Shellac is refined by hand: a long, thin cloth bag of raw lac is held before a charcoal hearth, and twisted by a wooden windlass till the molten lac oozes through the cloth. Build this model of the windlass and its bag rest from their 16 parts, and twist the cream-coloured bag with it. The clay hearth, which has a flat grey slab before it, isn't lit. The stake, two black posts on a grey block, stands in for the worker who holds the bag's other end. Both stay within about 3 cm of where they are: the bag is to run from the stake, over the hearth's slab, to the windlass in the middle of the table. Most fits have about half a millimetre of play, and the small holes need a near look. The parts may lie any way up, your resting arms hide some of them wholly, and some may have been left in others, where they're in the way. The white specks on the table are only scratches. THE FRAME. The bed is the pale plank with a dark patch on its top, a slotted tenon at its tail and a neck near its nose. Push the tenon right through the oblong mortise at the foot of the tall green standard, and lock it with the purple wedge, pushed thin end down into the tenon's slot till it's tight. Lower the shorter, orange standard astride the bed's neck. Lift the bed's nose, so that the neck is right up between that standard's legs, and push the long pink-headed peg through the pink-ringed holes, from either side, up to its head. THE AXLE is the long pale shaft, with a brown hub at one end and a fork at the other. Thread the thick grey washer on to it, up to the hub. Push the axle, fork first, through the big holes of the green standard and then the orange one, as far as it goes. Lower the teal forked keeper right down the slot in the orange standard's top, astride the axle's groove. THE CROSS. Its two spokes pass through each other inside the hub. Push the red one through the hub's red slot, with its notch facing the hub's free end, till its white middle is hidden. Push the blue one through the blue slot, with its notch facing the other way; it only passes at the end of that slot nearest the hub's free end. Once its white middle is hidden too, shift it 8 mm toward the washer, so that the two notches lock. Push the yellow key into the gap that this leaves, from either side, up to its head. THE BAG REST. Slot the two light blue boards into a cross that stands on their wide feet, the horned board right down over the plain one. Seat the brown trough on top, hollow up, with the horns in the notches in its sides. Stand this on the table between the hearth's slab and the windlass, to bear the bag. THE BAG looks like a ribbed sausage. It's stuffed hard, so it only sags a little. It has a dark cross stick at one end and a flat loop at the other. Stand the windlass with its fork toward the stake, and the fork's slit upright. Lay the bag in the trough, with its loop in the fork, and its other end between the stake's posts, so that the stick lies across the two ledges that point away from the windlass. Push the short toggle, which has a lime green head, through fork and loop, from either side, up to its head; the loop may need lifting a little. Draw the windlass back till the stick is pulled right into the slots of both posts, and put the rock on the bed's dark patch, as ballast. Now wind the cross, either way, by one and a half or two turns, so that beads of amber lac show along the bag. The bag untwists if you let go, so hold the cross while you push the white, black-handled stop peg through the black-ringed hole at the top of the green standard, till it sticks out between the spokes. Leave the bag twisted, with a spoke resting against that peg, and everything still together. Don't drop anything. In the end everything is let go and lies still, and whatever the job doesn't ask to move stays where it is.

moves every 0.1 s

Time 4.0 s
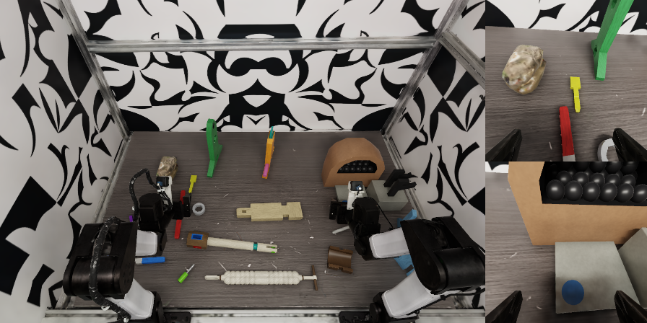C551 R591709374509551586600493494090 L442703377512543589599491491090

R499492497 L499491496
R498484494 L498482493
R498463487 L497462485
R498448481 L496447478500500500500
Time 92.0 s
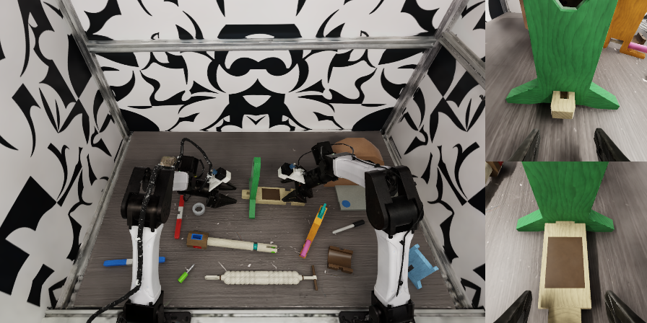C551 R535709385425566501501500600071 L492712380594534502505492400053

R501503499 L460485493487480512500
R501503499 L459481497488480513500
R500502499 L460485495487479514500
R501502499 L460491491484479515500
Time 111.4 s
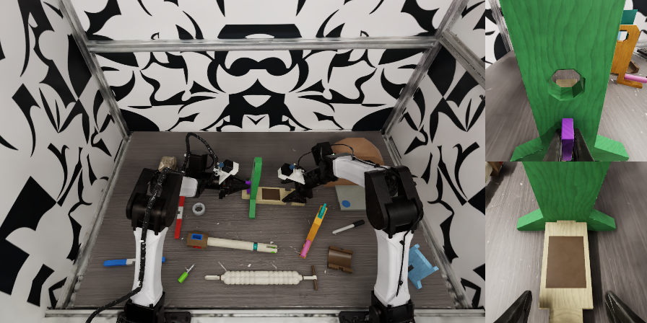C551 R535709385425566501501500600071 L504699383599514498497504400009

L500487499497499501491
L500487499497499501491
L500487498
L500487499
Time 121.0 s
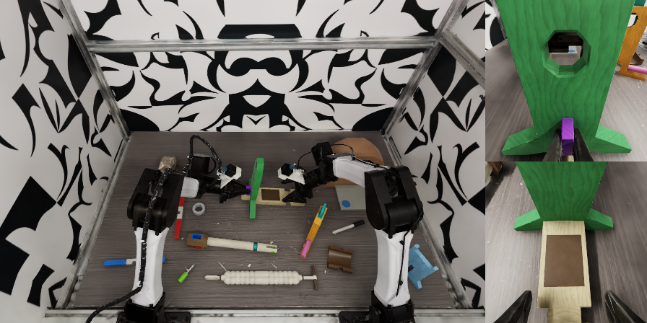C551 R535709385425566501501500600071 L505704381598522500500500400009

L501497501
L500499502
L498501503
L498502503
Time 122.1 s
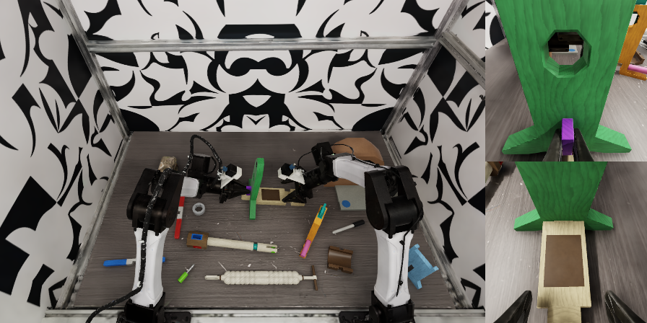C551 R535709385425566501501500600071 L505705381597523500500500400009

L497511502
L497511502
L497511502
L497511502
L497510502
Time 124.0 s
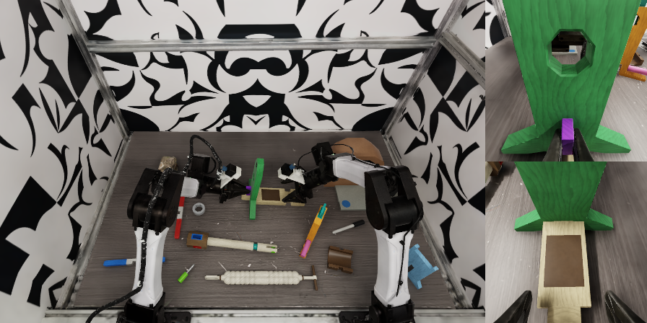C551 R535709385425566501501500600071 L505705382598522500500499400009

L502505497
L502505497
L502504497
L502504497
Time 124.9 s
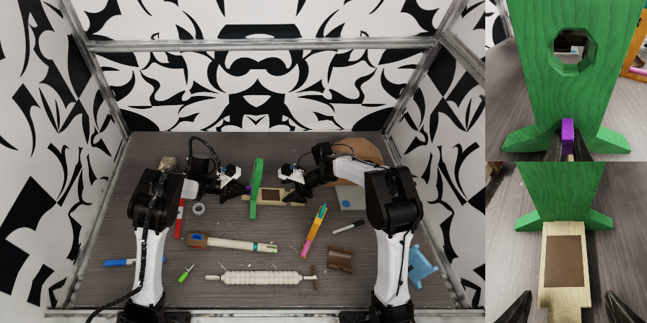C551 R535709385425566501501500600071 L505705382598521501502498400009

L501515496499500502491
L501515496
L501514496
L501514497
L501514496
L501514496
L501514497
L501514496
L501514496
L501514496
L501514497
L501514497
L501514496
L501514497
L499507499500499501491
L498500501500499500491
L498500501500499500514
L498501501500500500512
L499500501501500500509
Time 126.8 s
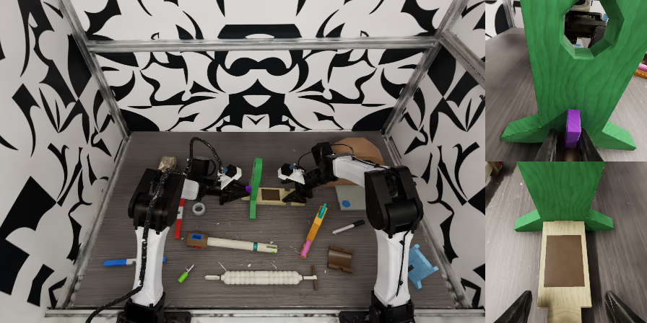C551 R535709385425566501501500600071 L504709383597525505506494400021

L501489498504503496500
L502487497505504495500
L502487497505504495500
L494484497505504495500
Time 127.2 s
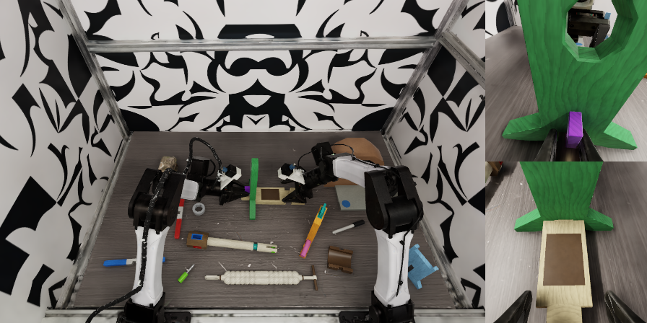C551 R535709385425566501501500600071 L504709383597525505507494400020

L487482497504504496500
L488483496504504496500
L485481496503504496500
L485478497503503496500
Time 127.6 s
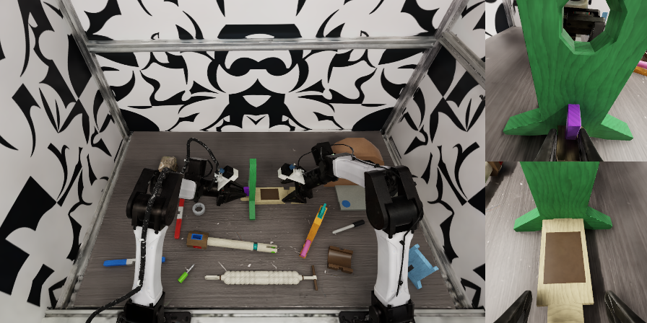C551 R535709385425566501501500600071 L501709382597525504505494400020

L485475497503503496500
L486474498503503497500
L488473499504503496500
L490471500505504496500
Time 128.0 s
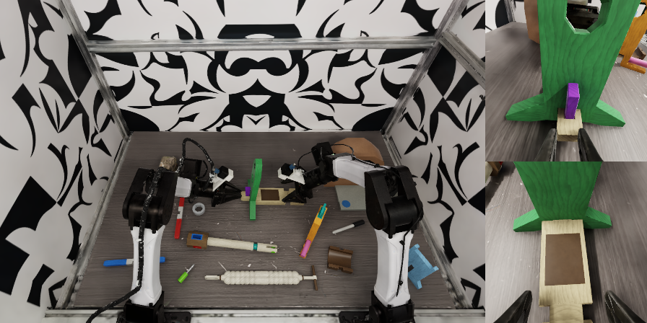C551 R535709385425566501501500600071 L497710381596526503506490401020

L491468501507504495500
L492466502508504495500
L494466502509503494500
L497466502509503494500
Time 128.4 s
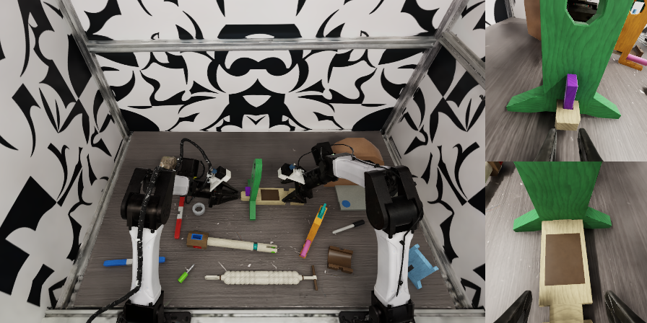C551 R535709385425566501501500600071 L495711381596528503506489401020

L499465503509503493500
L500465503509504493500
L500466503509504493500
L500466503509503493500
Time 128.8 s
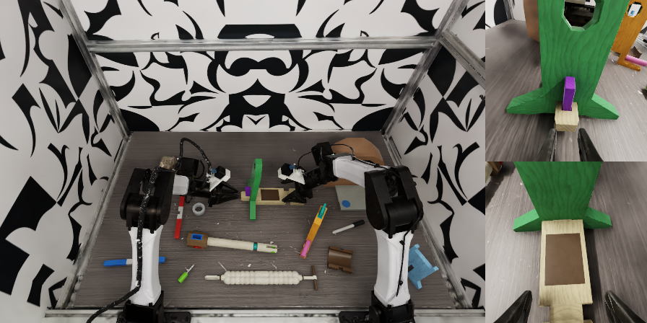C551 R535709385425566501501500600071 L494709380596526502505490401020

L500469504508503494500
L500477503506502496500
L500489502503501497500
hold
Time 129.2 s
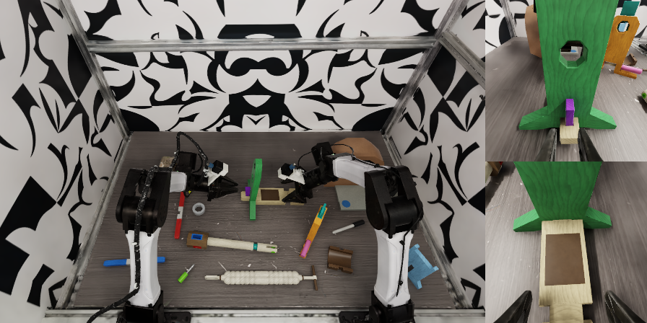C551 R535709385425566501501500600071 L494701382598521502502498400020

L500504499
L500505499
L500506498
L500506498
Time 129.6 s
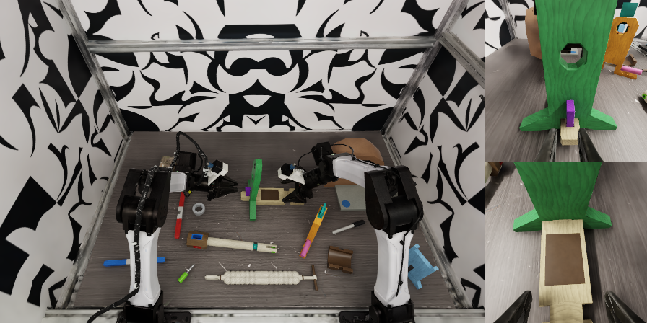C551 R535709385425566501501500600071 L494701382598521502502498400020

L500506498
L500504500
L500503500
L500503500
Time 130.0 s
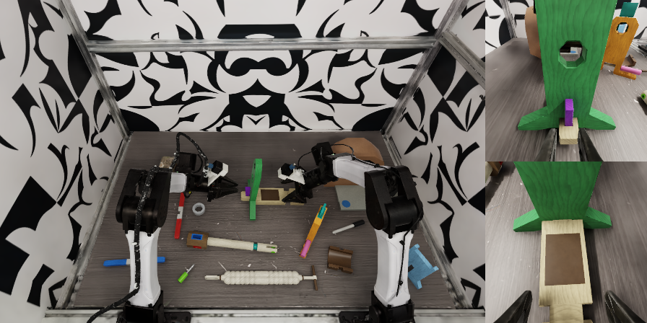C551 R535709385425566501501500600071 L494701382598521502503497400020

L500503500
R502489498500501500500 L500503500
R503478496 L500503500
R506456492500503500500 L500503500
R508434490502505500500 L500503500
R509417489503505500500 L500503500
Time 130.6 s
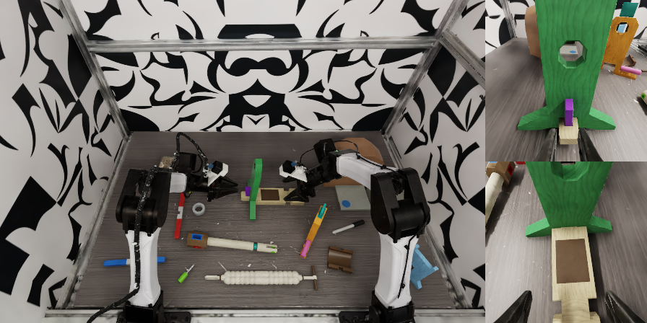C551 R536700381425566501502502600071 L494701381598521502503497400020

R511413489503506499500 L500503500
R513418488500507499500 L500503500
R515426484497507498500 L500502500
R521435474495510497500 L500502500
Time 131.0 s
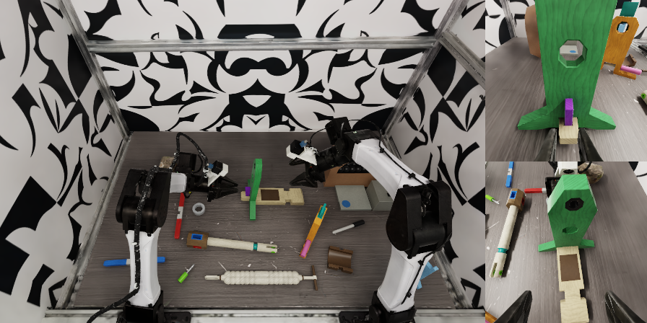C551 R538674380425566507507498600071 L494701381598521502503497400020

R526440465495512497500
R531457458495515497500
R532472457496516497500
R532488458496516497500
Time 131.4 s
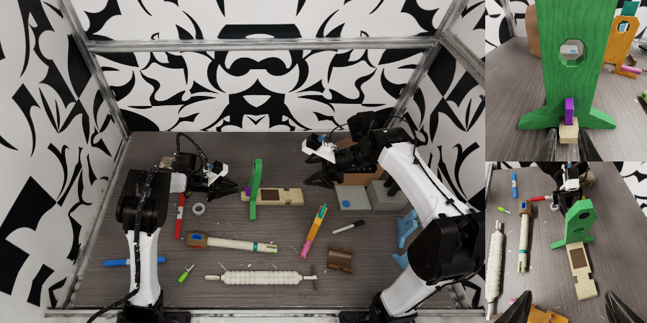C551 R546659367427567515519499598071 L494701382598521502503497400020

R522498474496512497500
R521504477497512497500
R523510476498513497500
R528514469498515497500
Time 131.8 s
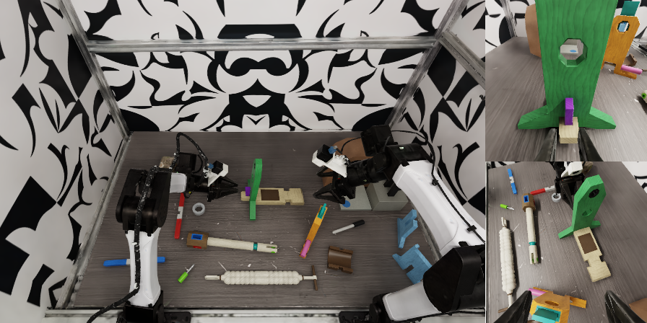C551 R553662357431570519530505595071 L494701381598521502503497400020

R522504479502512498500
R518509485504510498513
R517521488503509498513
R519532485501510498507
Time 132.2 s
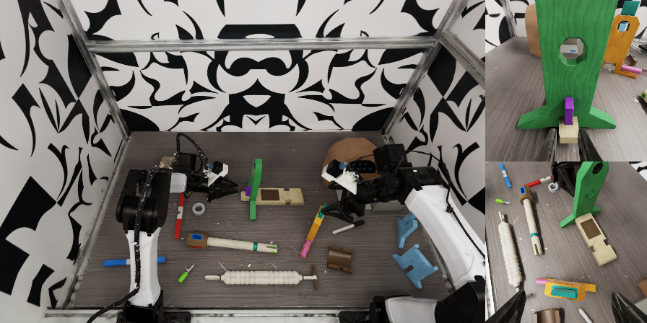C551 R559667349434571524539505592083 L494702381598521502503497400020

R515523491502509498500
R511516496504507498506
R509514500505506499506
R510516500504505499500
